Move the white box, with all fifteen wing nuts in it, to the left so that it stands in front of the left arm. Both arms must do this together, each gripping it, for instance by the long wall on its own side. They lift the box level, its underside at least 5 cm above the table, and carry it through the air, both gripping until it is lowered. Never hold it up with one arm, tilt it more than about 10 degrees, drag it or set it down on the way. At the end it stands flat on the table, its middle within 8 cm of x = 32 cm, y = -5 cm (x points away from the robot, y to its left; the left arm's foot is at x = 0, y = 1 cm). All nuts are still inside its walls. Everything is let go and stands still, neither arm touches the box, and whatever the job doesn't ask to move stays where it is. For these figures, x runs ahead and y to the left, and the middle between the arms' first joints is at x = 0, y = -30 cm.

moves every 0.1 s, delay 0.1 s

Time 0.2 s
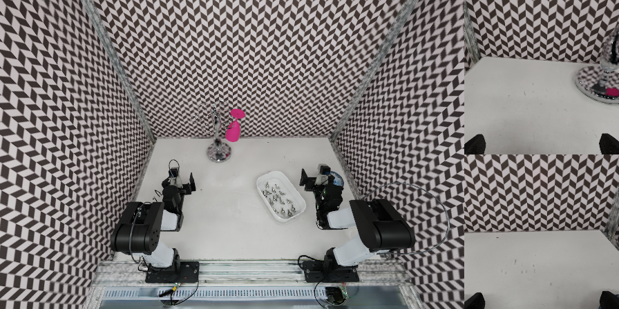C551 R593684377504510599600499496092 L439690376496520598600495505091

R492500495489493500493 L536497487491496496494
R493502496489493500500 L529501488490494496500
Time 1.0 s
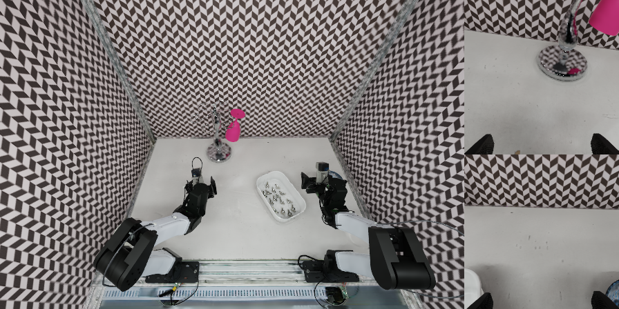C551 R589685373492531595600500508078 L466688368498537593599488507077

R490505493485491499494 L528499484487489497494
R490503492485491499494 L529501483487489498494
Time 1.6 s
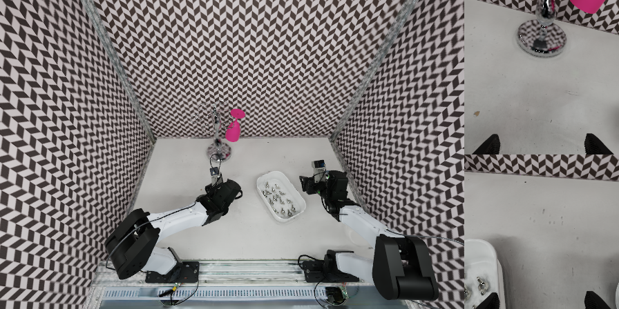C551 R586688371484550585598502518068 L485686363496552585597483515068

R490499491487490500495 L529503482488491499494
R490501491486490500495 L529503481488491499494
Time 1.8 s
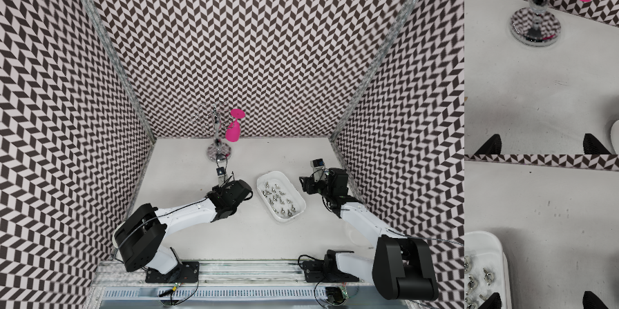C551 R585688370480557580598504522065 L494686360495558581596481520064

R490503491486490500500 L528504481488491499500
R490505491485490500494 L529505481488492499495
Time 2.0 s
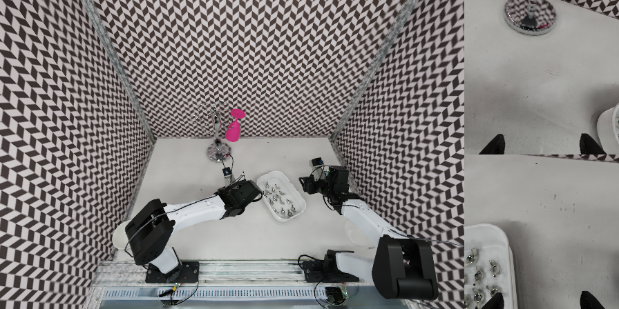C551 R583688369477562575597505525061 L501686358494563578595480523060

R490506489485490500494 L530507480487493499495
R490505490486491500500 L531509479487494499500
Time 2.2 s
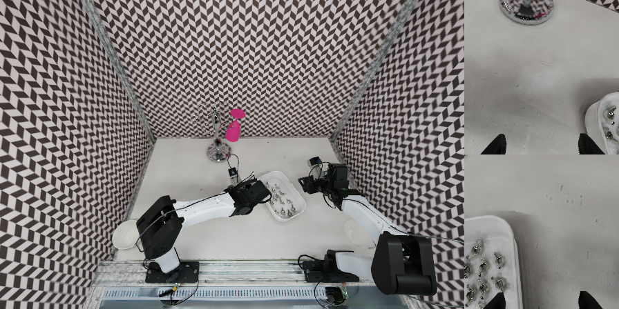C551 R582689368474567569596507529057 L507687356493567574594479527057

R490505489486491500494 L532510479487494499495
R489505489486490501494 L532512478487494500495
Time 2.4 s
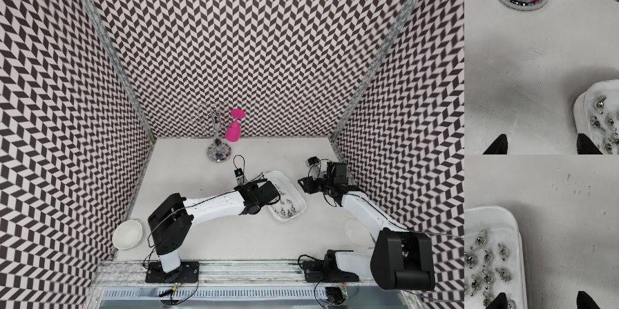C551 R581690367473572564595509531055 L513688354494571570593478530054

R489505490486490501500 L532513479486494500500
R491503492490492501500 L518510483489496501500
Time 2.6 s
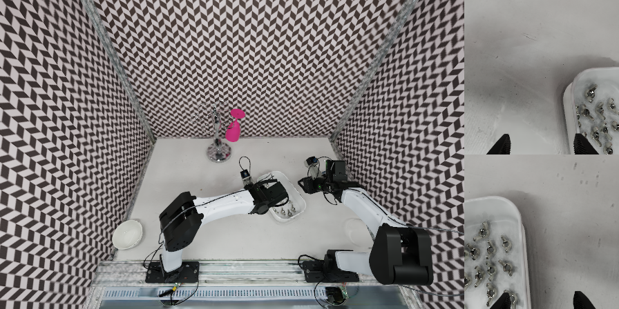C551 R581692366471576558594511533051 L521689352494575566591477534051

R491502492490493501495 L514510484490496501495
R492501492491493501495 L512509484491496502495
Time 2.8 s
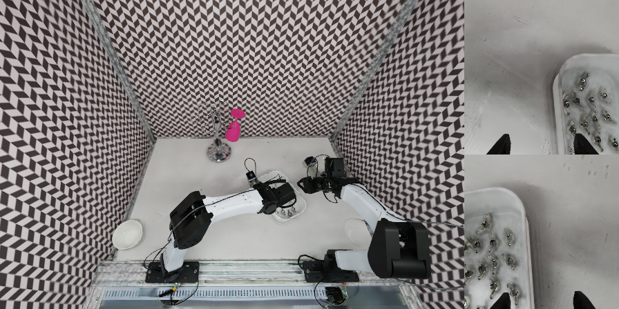C551 R580693365469580552593512535050 L525691350495578562590477536050

R491500494492493502500 L518508486492497502500
R491500494493493502500 L517509486493498502500
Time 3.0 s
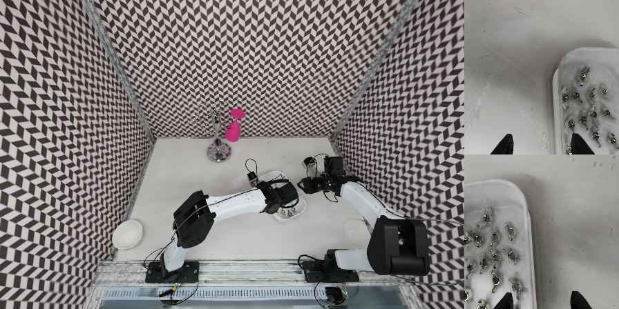C551 R580694364469581549592514536046 L527691349494580560589477539046

R492499495494494502500 L508508487494499503500
R492498496495494502500 L505507489494499503500
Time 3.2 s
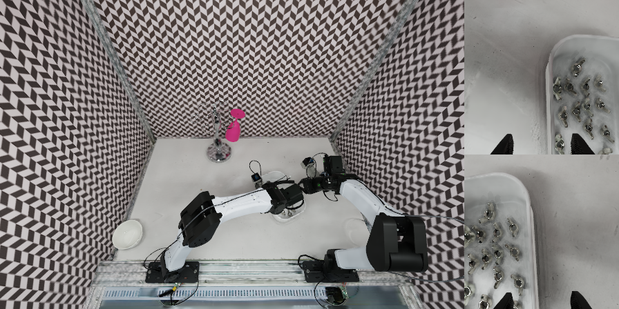C551 R579694363468583546592515537046 L532692348495581558589477540046

R492497497496495502500 L504505491495499503500
R492497497497495502500 L505505491496499503500
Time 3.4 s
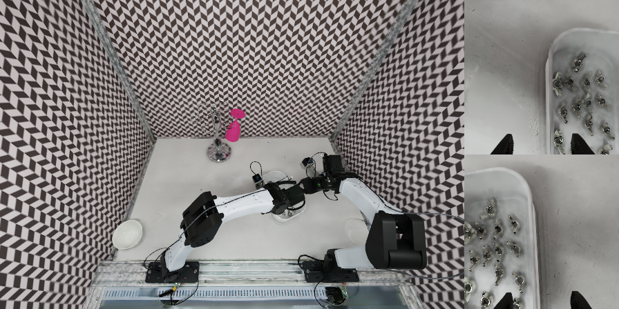C551 R579695363467584542591516538046 L533693347495583556588477541046

R492497498497495502500 L505506491496499504500
R492496498497495502500 L504506491496500504500
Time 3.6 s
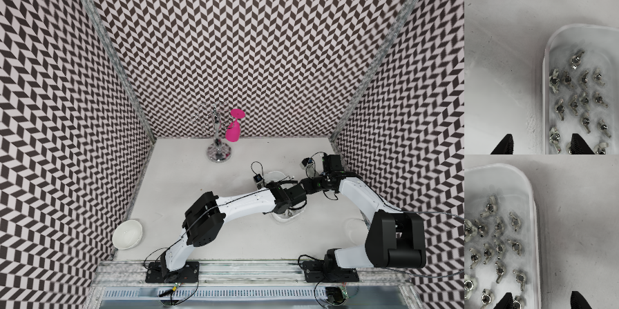C551 R579695362467585541591517538046 L535694346496584554588477542046

R492496499497495502500 L504505491496500504500
R492496498498496502500 L502504492497500504500
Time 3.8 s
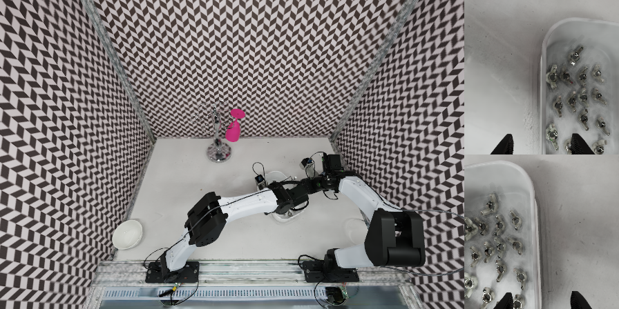C551 R579696362467586539590517539046 L536694346496585553587477543046

R492496498498496502500 L500503493497500504500
R493495499499496502500 L498503493498500504500
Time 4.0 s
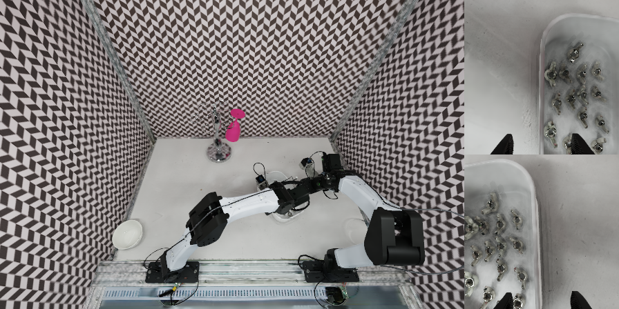C551 R579696362466586538590518539046 L537695345496585552587477543046

R493495499499497502500 L496503494498500505500
R493494500500497502500 L496503495499500505500
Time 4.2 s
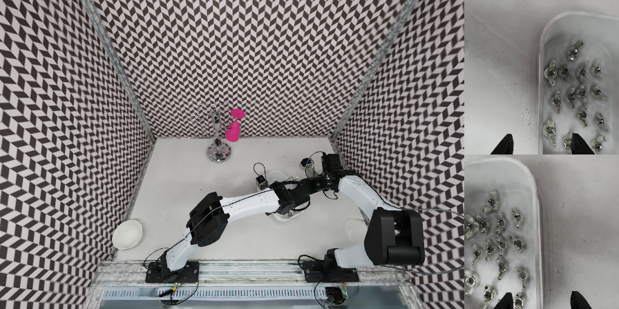C551 R579696362466586538590518540046 L537695345496585552587478544046

R493494500500497502500 L496502495499501505500
R494495501500497502500 L497502495499501504500
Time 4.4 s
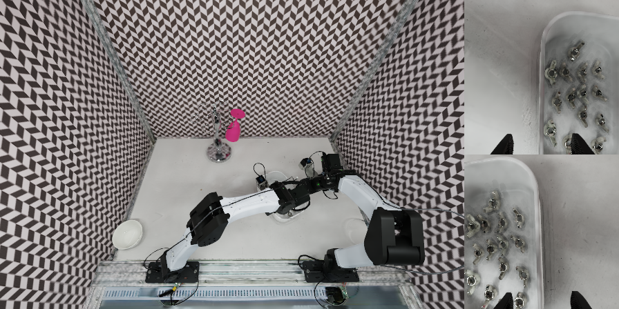C551 R578695362466586537590518540046 L537695345495585552587478544046

R497497500 L497502496499501504500
L498501498
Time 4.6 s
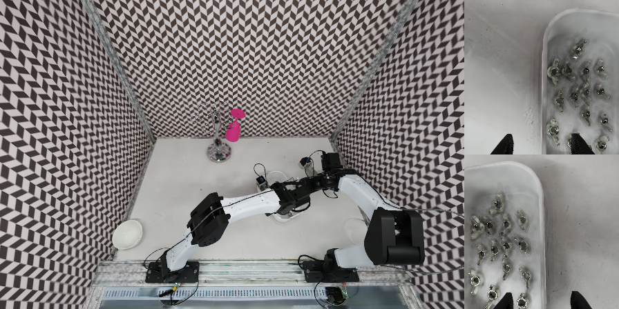C551 R577694362464586537589519541046 L537695344494586551588480544046

L498500499
hold
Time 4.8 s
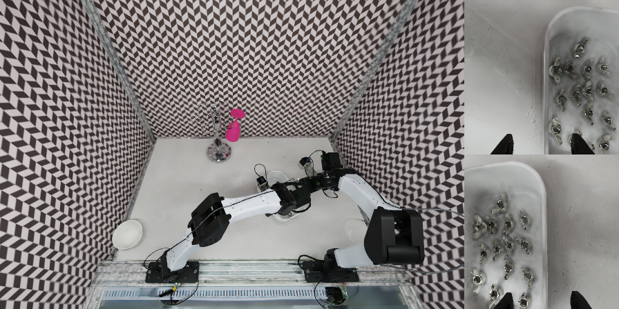C551 R577694362464586536588520542046 L537696344493586551588481543046

hold
hold
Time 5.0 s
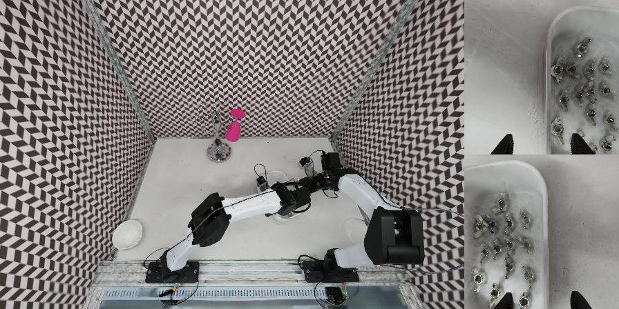C551 R577694362463586536588520542046 L536696343492586551588482543046

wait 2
R498511506 L502509506
R495522511500502499500 L504520512
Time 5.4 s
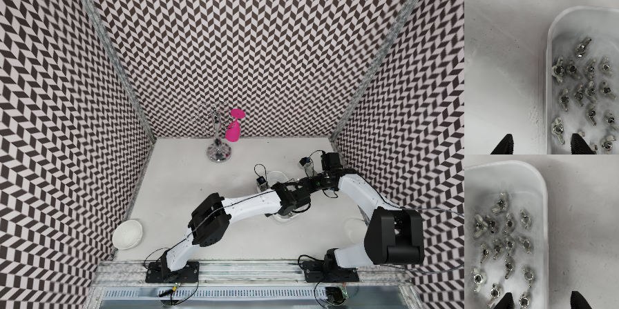C551 R577695362463586536588520542046 L536696343492586551588482543046

R492530513 L505529515
R491532511 L503533516501500500500
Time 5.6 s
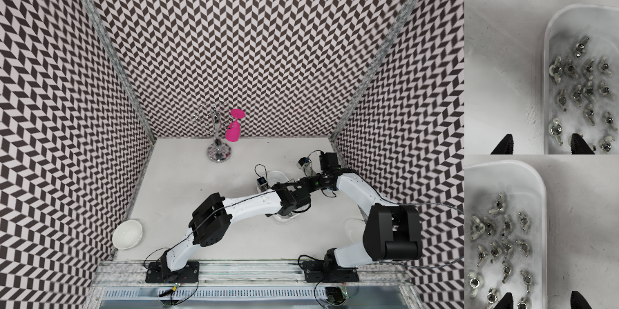C551 R576696363463586536588520543046 L537696344493586551588481543046

R495528509502503499500 L500531515
R498520509502504499500 L499523514
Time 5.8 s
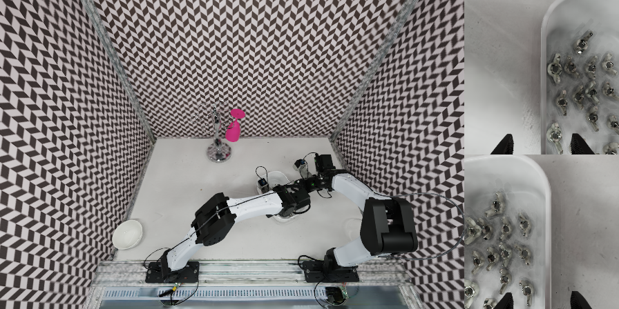C551 R573703364462586534587521544046 L539702345493586551588482543046

R500517508503504499500 L500518513
R499515506502504498500 L499517512
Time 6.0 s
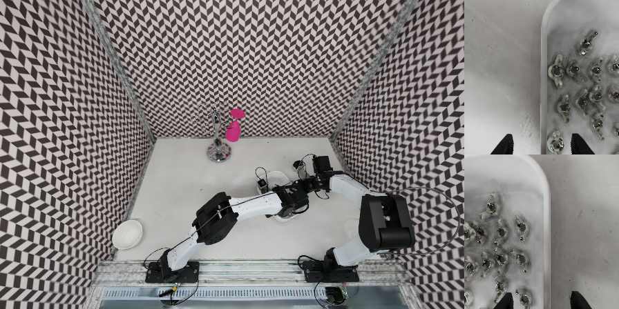C551 R573705366462586535588521544046 L539705346493586551588481543046

R500516503501503498500 L497517510
R500516502500503498500 L496517509
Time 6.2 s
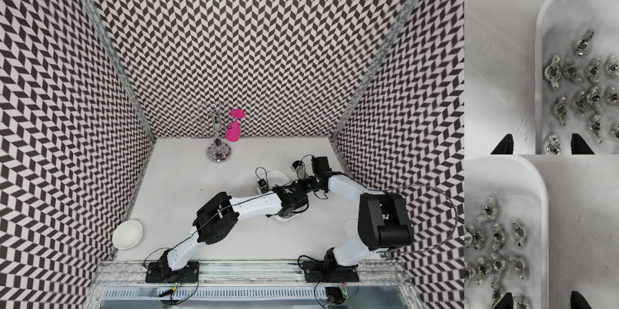C551 R572707367462585536588521544046 L540707347494586552588480543046

R501515502500503498500 L496516509
R501513500500503498500 L496513508
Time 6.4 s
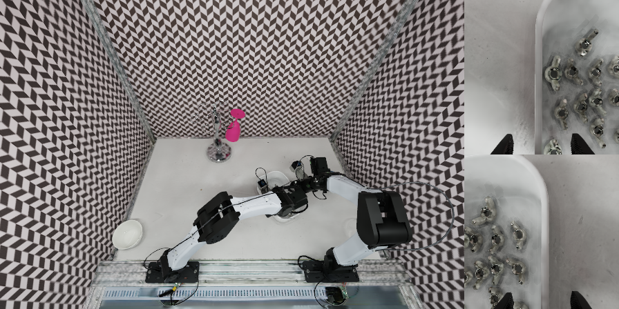C551 R572708367462585536588520544046 L540708348494585552588480543046

R501513500500503498500 L495514508
R501513499500503498500 L495515508
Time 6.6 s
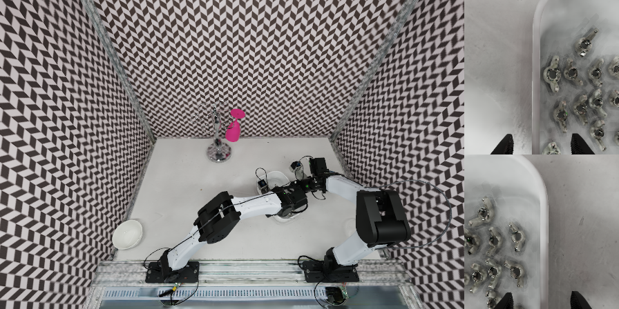C551 R571709367462585536588520544046 L540709348494585552588480543046

R501512499499503498500 L494514507
R502510498499503498492 L494512506500500501492
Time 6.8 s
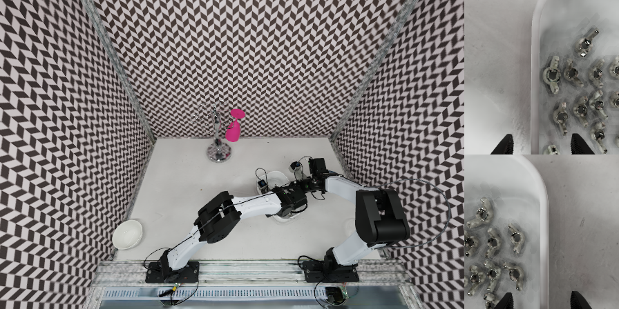C551 R571710368462585537588520544046 L540710349494585552588480543046

R502508498499503499492 L494509505500500501492
R503507498500503499495 L495507505500500501495
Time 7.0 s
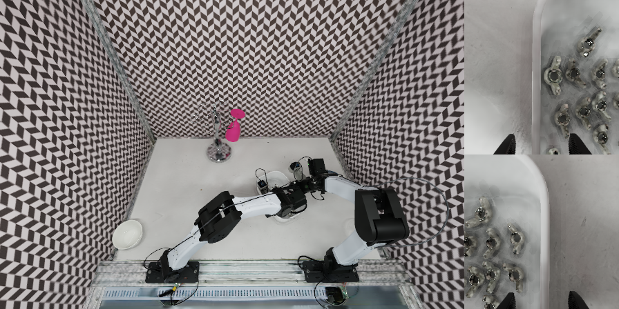C551 R571711368462585536588520544041 L540711349494585552588480543041

R503507498499503498500 L495505506
R503507497499503498500 L495505506
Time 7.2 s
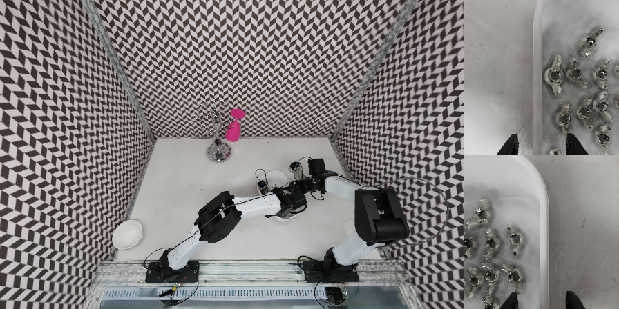C551 R571711368462585537588520544039 L540711349494585552588480543038

R503506498499503499500 L495505505
R502504498499502499461 L496504503500500501462
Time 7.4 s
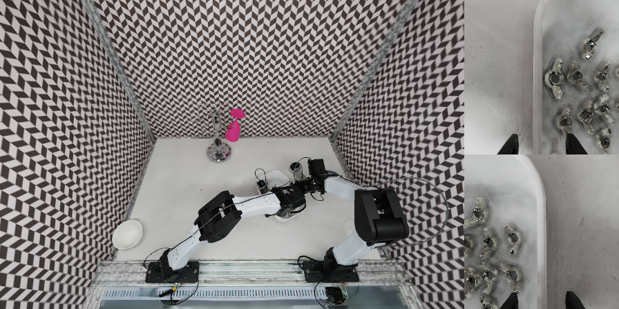C551 R571711368463585537588519543039 L539712349494585552588480543038

R501502500500501499461 L499502501500500500462
R501500501500501500483 L500501499500500500484
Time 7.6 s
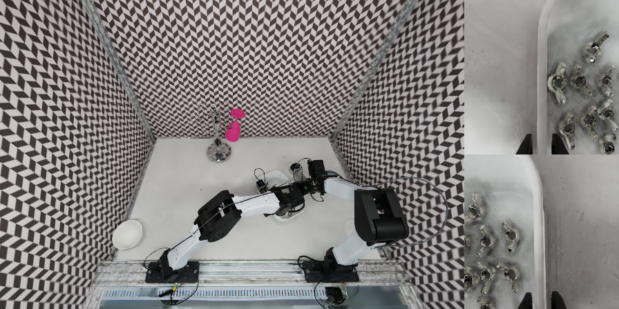C551 R572712367464586537589519541017 L538712350494585552588481543016

R502501500
R501500500
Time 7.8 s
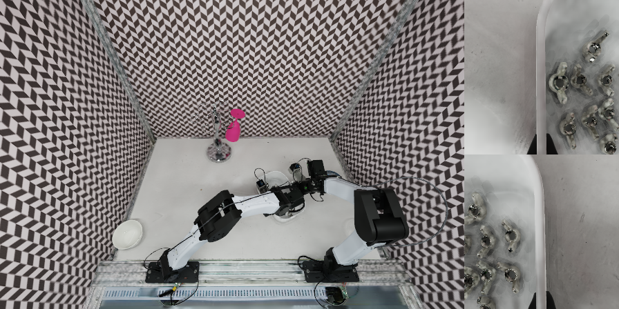C551 R571712367464586537589519542004 L538713350494585552589481542003

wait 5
R500493500 L500493500
R500486500 L500485500
R499472500 L499472500
R499458500 L500458500
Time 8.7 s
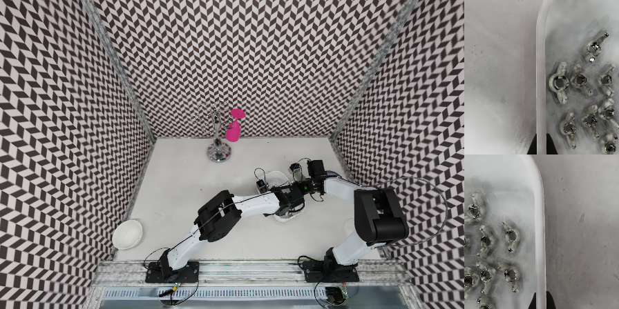C551 R571712367465586536589519542004 L538712350494586551589482542003

R499448501 L499448502
R499441502 L499443503
